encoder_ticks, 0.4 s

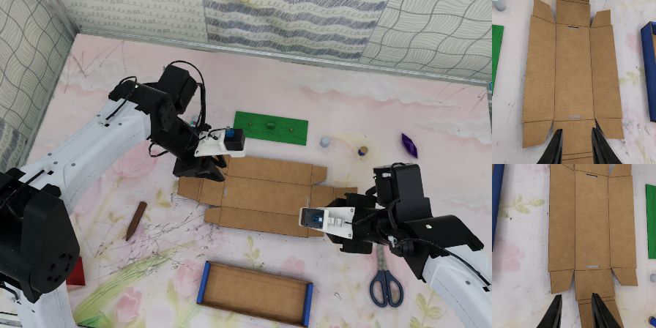R joints 17 91 58 -36 -25 -73, 311 -131 97, 19 50 -84, 97 2 23, 29. L joints -15 121 98 -62 37 69, 380 96 98, -13 -62 -78, -98 -1 18, 30. Camera 150 12 767, 35 4 -94, 15 -99 1
2243,3079,2708,1643,1769,1217,29,1880,3429,3161,1338,2468,2835,30

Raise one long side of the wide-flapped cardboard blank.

2343,3027,2526,1923,1812,1299,30,1815,3483,3191,1414,2487,2737,12
